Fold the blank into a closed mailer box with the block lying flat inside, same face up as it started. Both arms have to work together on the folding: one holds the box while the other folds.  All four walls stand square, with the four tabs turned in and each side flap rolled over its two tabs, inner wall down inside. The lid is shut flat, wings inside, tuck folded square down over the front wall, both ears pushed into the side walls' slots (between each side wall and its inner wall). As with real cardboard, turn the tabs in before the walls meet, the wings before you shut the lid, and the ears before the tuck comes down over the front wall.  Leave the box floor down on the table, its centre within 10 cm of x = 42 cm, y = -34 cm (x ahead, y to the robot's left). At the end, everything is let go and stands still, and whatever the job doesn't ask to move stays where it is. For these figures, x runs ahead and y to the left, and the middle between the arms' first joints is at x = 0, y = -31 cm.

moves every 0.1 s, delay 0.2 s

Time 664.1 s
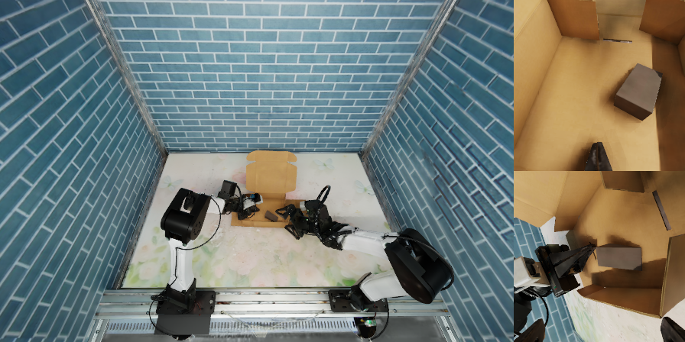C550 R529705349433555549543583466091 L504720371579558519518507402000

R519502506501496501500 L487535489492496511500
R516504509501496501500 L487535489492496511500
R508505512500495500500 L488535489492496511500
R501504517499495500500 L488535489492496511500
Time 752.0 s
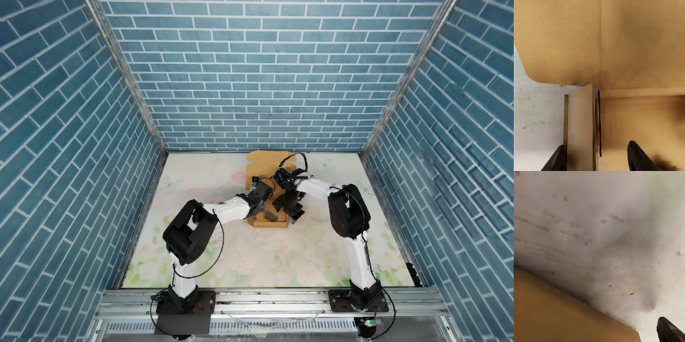C550 R536719361495599489570495428085 L500710379496580560600505500048

R506506494497500497500 L508517492495503499500
R506506494497500497500 L511514492495504498500
R506505494497500497500 L513512492496504497500
R506506494497500497500 L513511492496504497500
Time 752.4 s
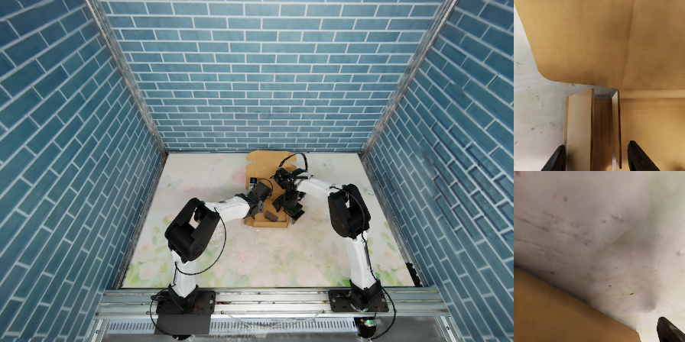C550 R536719361495599489570495428085 L498713379492580559600508501048

R506505494497500497500 L514511492496504497461
R506505494497500497500 L515511492496504497461
R505506494497500497500 L519511491495505495480
R503506495498499497500 L523510490495507494500
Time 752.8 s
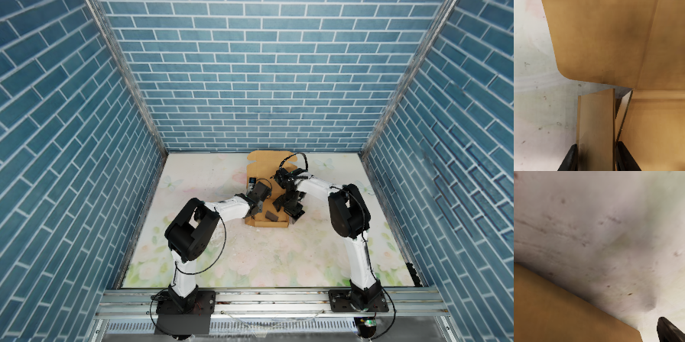C550 R537719360495599488569494428085 L496713379489580559599511503010

R503506495498499497500 L523509490496507494500
R503506496498499497500 L523509490496507494500
R503506496498499497500 L523509490496507494500
R503506496498499497500 L523508490496507494500
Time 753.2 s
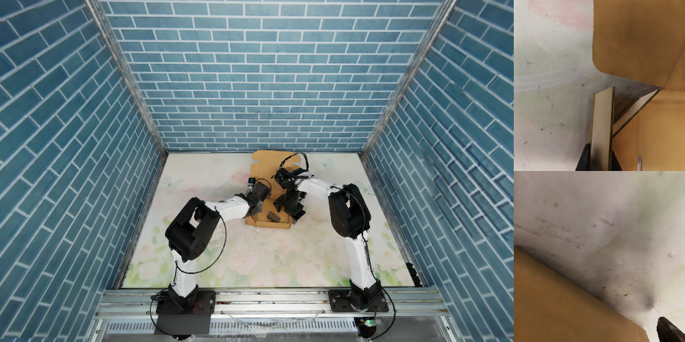C550 R537719360496599488569494428085 L496713379489580559599511503010

R503506496498499497500 L523508490496507494500
R503506496498499498500 L523508490496507494500
R503506496498499498500 L523508490496507494500
R503506496498499497500 L523508490496507494500
R503506496498499497500 L524508490496507494500
R503506496498499497500 L523508490496507494500
R503506496498499498500 L512504495498503497538
R503506496498499498500 L500499501500500500538
R503506496498499497500 L496498502501499502520
R503506496498499497500 L492496504502497503500
R503506496498499497500 L494492503502498502500
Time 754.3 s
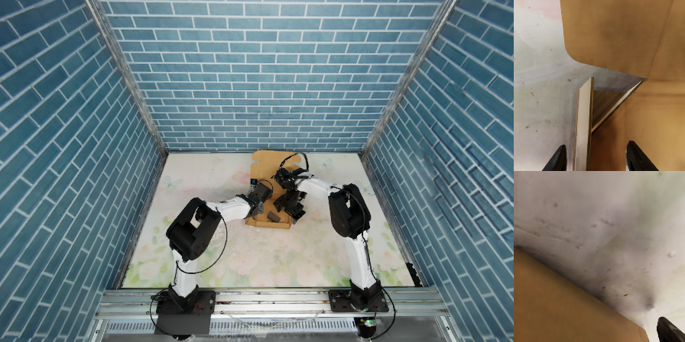C550 R537719360496599488569494428085 L499714378493581558600509500047

R503506496 L494488502502498502500
R503506496 L494480501502498503500
R503506496 L494471500502498503500
R504506496498499497500 L494461498502498502500
R504506496498499497500 L496450499503499500500
R503506496498499498500 L497445494501502498500
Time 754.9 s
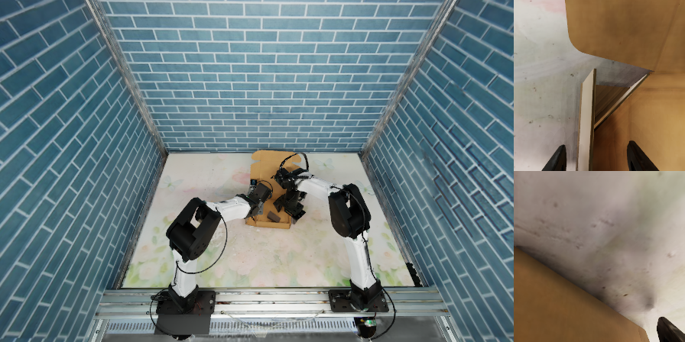C550 R537719360496599488569494428085 L497714377491583555599511500047

R503506496498499497500 L497446488499505497500
R503506496498499497500 L497452480495508496500
R503506496498499498500 L497456476493510496500
R503506496 L497466483495507497500
